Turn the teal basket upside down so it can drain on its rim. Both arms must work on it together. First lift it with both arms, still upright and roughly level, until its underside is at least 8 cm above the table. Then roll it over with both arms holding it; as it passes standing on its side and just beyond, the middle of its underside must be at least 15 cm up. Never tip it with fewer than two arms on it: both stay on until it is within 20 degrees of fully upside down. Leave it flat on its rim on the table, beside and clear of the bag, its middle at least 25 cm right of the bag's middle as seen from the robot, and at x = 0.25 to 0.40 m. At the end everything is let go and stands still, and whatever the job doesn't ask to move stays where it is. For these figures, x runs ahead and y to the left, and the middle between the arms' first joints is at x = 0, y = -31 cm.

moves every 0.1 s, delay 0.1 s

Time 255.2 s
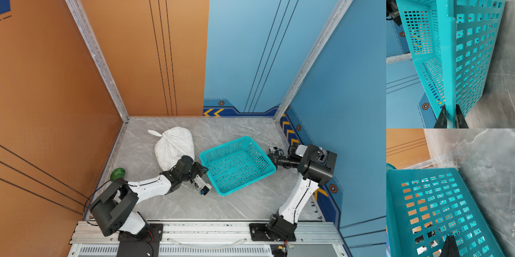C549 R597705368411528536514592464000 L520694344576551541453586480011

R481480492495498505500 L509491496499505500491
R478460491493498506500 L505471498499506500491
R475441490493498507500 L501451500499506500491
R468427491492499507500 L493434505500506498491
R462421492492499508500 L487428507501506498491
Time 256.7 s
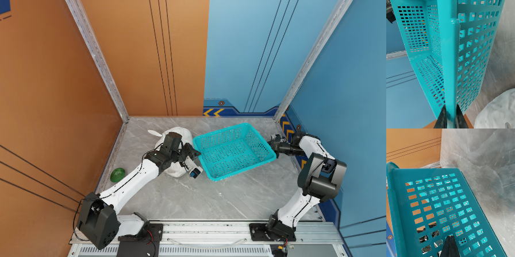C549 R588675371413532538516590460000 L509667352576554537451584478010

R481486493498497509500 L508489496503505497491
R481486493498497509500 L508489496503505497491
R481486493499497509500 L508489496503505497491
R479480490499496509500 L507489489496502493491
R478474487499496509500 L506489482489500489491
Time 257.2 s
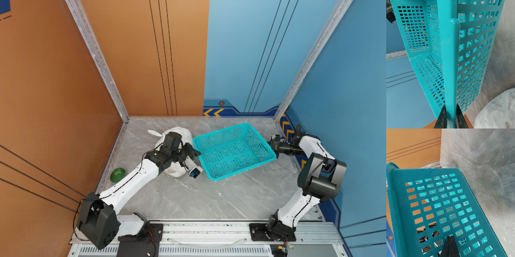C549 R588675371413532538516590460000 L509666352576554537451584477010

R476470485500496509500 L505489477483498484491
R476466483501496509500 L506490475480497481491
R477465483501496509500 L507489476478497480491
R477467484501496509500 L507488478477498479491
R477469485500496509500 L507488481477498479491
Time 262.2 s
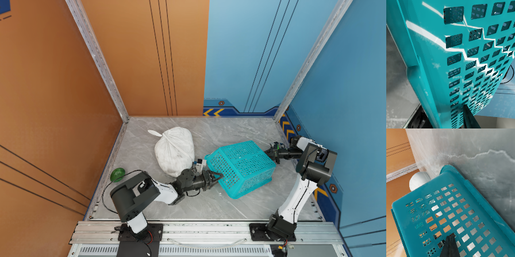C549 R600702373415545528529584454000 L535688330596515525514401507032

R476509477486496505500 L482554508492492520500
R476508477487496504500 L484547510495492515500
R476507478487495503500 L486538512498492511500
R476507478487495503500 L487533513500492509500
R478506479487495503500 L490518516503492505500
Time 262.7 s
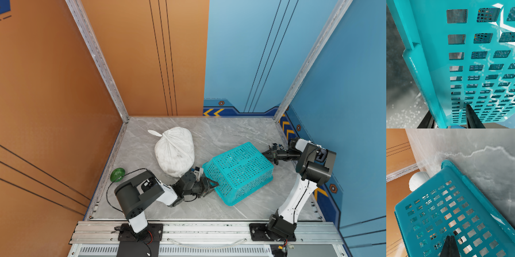C549 R597704372414543527528584453000 L530708326590539521535408519036

R480506480488496503500 L494506517506493501500
R483506480488496502500 L498499518508494498500
R484506481489497502500 L499497518508494497500
R485506482489497502500 L501493518509495495500
R484506481489497502500 L500495517509495496500
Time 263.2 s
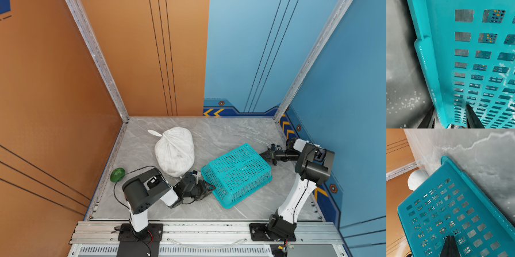C549 R596704372414543526527584453000 L528714326588543522539410522035

R484506481488497502500 L499498517508495497500
R483507480488496502500 L498500516507495498500
R483507479488496502500 L498502516506494499500
R483507479487496503500 L497502515506494500500
R483507478487496503500 L497502515505494501500
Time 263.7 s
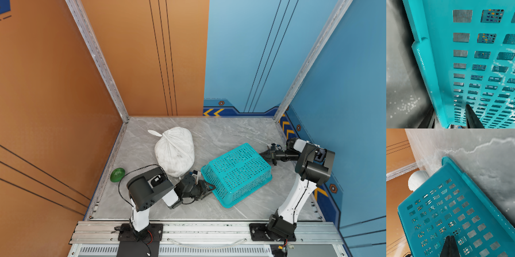C549 R596704372414543527528584454000 L528714327589539522535408519035

R482507478486496503500 L497502515505494501500
R482507478486496503500 L497502515505494501500
R482507478486496503500 L497502515505494501500
R482507478486496503500 L497502515504494501500
R482507478486496503500 L497502515504494502500
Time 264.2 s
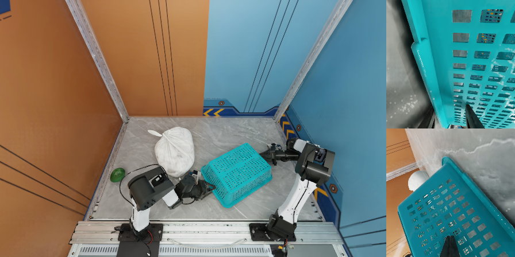C549 R596704372414543527528584454000 L528714327589539522535408519035

R482507478486496503500 L497503515504494502500
R496507484486496503500 L489502511503494504500
R510507490486496503500 L481501508502494506500
R510507491487496503500 L481502507502494506500
R511505493490497502500 L479501504501495508500
R508500492492498501500 L481500501501497508500
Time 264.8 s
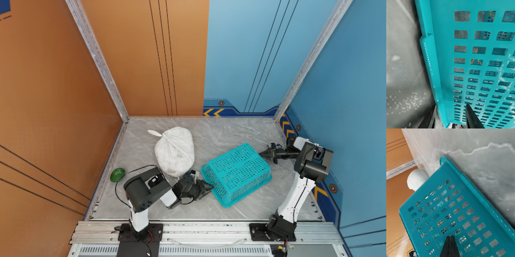C549 R597704372412543521528582449000 L525714327587542525538410520035

R510496496495498499500 L479500499500497510500
R510496499496498498500 L477502497498498511500
R509498500495498498515 L479497497499498509500
R509499500495498498515 L480490497499498507500
R508500501495499497540 L484484496500498504512
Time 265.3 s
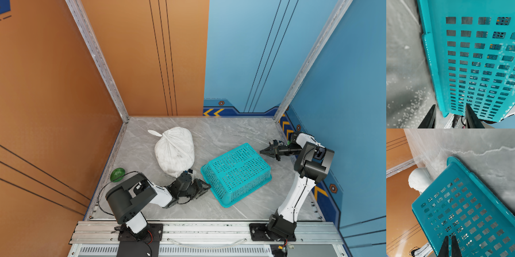C549 R600698375413546520531581451014 L521708326585547525543412521035

R508501502495499496533 L487481496501498503512
R507502503495499496540 L490483497501498502537
R507503503495499496534 L492486498501498502530
R506505502494500497522 L494487500501498501516
R504509498493500499506 L496490502
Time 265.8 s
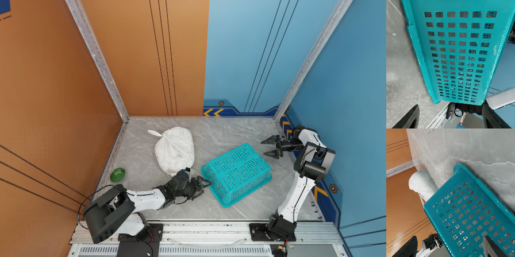C549 R602694378416550521536581454078 L518701324585546525542412520075

R503510498493500499515 L497489503501498500519
R503510499493500499515 L498487504502498499518
R504510500494500499508 L499485505502498499510
R503509500494500499500 L499484506502498498500
R503510499494500499500 L499484506502498498500
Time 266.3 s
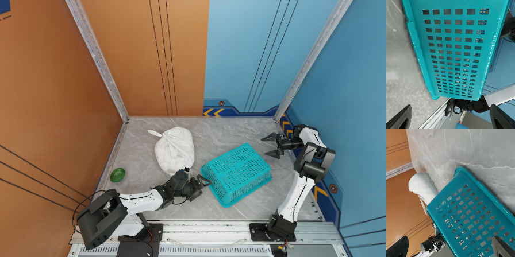C549 R603693380417551521537580453093 L517698323585547525542412521093

R503510499494500499500 L498484506502498498500
R502510499494500499500 L498486506502497499500
R502511498494500500500 L498488506502498499500
R501512497494500500500 L499491506502498499500
R501512497494500500500 L499493506502498499500
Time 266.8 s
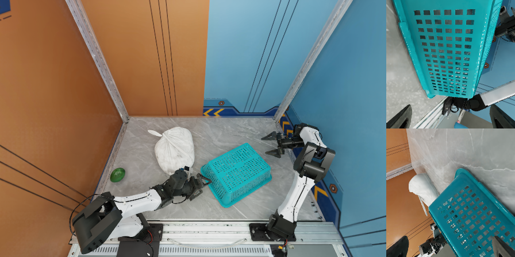C549 R604692380418552522538580453093 L517696323585546526542412520093

R501513497494500500500 L499493506502498499500
R501513497495500500500 L499492507502498499500
R501511497495500500500 L499493506502498499500
R501507498497500500500 L500494505
R501503498 L500497502
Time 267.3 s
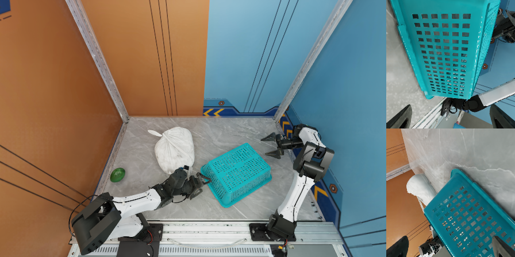C549 R604695380417553519538577449093 L517694324585545527541411520093

hold
hold
hold
hold
hold
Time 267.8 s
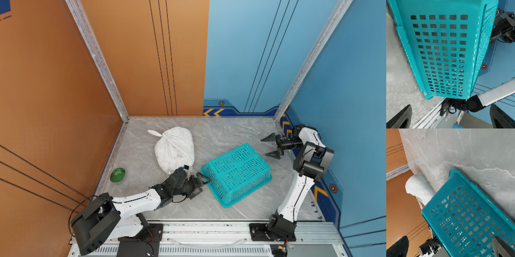C549 R604696380418553519538577449093 L517694325585545527541411520093

hold
hold
hold
hold
hold
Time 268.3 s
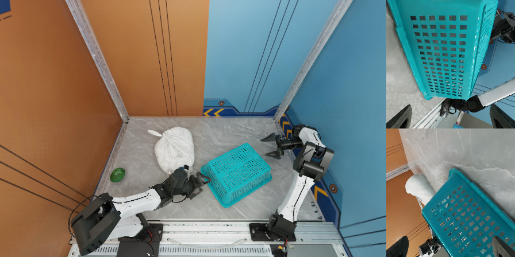C549 R604696380418553519538577449093 L517694325585545528541411520093

hold
hold
hold
hold
hold
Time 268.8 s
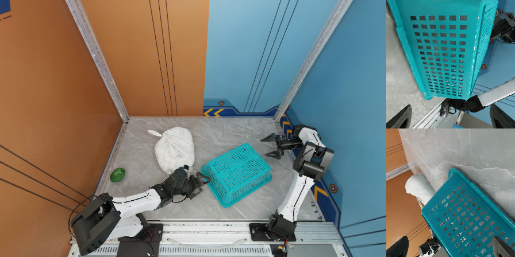C549 R604696379417553519538577449093 L517694325585545528541411520093

done
